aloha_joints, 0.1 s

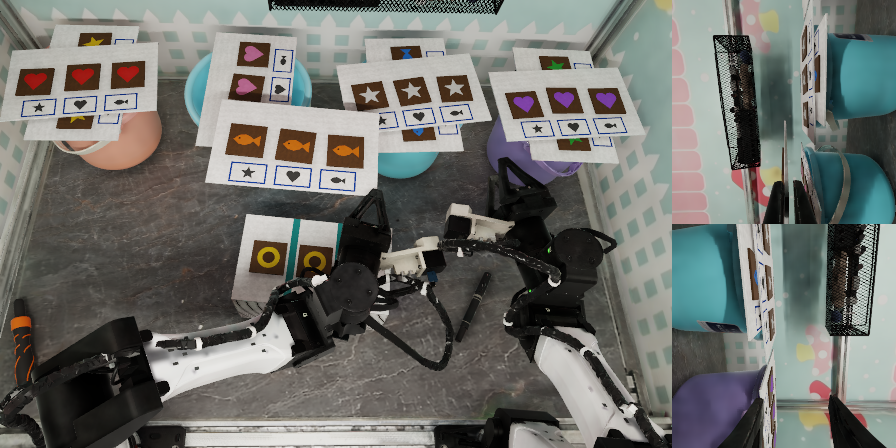R joints -5 69 26 41 -18 -89, 382 -286 236, 97 22 -1, 2 0 100, 45. L joints -65 106 64 41 -49 91, 331 -89 242, 97 -25 -1, 0 2 -100, 2. Camera 3 -1 873, 42 -4 -91, -1 -100 5
[-1.134, 1.842, 1.112, 0.712, -0.863, 1.581, 0.03, -0.096, 1.197, 0.459, 0.721, -0.309, -1.545, 0.48]

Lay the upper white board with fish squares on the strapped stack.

[-1.243, 1.773, 1.055, 0.725, -0.964, 1.578, 0.00, -0.058, 1.193, 0.467, 0.709, -0.269, -1.544, 0.47]
